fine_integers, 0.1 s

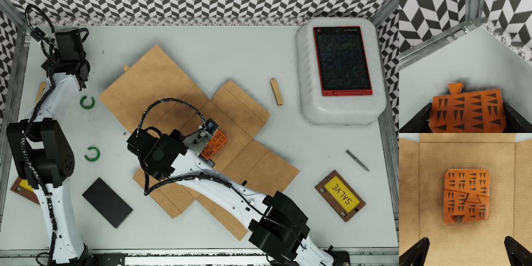R 301 12 68, 31 -30 -90, -69 -73 1, 90. L 623 446 14, 50 64 -59, 79 -61 0, 76. Camera 155 7 851, 25 -1 -97, -1 -100 1
30107,1194,6850,27022,-10704,6089,8993,62323,44596,1392,-22405,-10997,-11388,7587

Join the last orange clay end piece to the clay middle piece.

30792,183,7374,27092,-10760,6045,9032,62249,44590,2092,-22340,-10928,-11407,6126
